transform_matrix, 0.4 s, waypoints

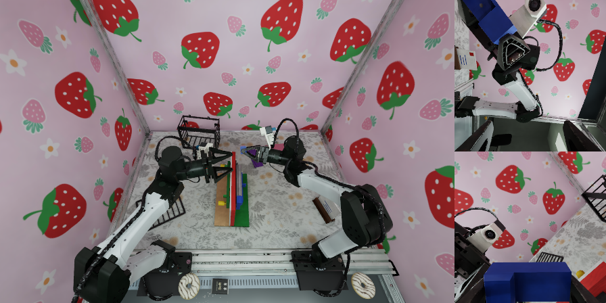R 347 -13 305, 25 97 3, 68 -15 -72, 72. L 242 53 370, 20 -98 1, 14 4 99, 70. Camera -117 65 878, 62 -1 -78, -1 -100 0
right matrix: 0.692 0.678 0.247 0.347 -0.201 -0.147 0.969 -0.013 0.693 -0.720 0.034 0.305; gripper: 0.072
left matrix: 0.969 0.141 0.205 0.242 0.201 0.039 -0.979 0.053 -0.146 0.989 0.009 0.370; gripper: 0.070

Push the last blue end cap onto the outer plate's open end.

right matrix: 0.928 0.272 0.253 0.417 -0.242 -0.073 0.967 -0.031 0.282 -0.960 -0.002 0.220; gripper: 0.031
left matrix: 0.968 0.144 0.205 0.242 0.201 0.039 -0.979 0.053 -0.149 0.989 0.009 0.370
